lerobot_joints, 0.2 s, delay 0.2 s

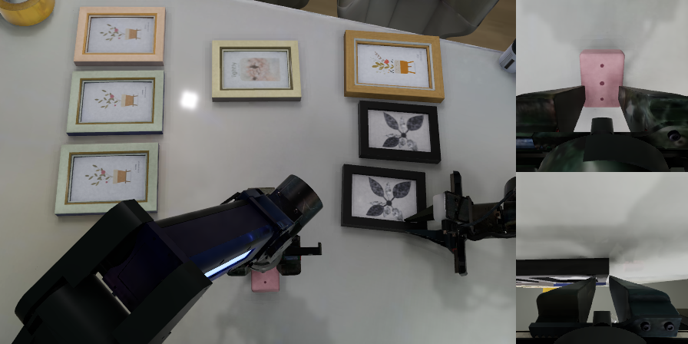R joints -31 165 106 -63 -49 -129, 372 -309 23, 5 83 -56, -100 7 2, 16. L joints -47 141 85 -29 4 -46, 293 -54 51, -1 -10 -100, -3 99 -10, 35. Camera 153 -13 846, 35 -3 -94, 2 -100 4
{"right_j1.pos": -30.9, "right_j2.pos": 164.5, "right_j3.pos": 106.3, "right_j4.pos": -63.4, "right_j5.pos": -48.8, "right_j6.pos": -129.2, "right_grip.pos": 19, "left_j1.pos": -47.1, "left_j2.pos": 140.7, "left_j3.pos": 84.5, "left_j4.pos": -28.9, "left_j5.pos": 3.7, "left_j6.pos": -46.2, "left_grip.pos": 42}

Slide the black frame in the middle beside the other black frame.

{"right_j1.pos": -33.3, "right_j2.pos": 167.7, "right_j3.pos": 114.5, "right_j4.pos": -70.0, "right_j5.pos": -46.9, "right_j6.pos": -133.4, "right_grip.pos": 0, "left_j1.pos": -48.3, "left_j2.pos": 142.6, "left_j3.pos": 83.8, "left_j4.pos": -26.8, "left_j5.pos": 3.0, "left_j6.pos": -47.7, "left_grip.pos": 29}
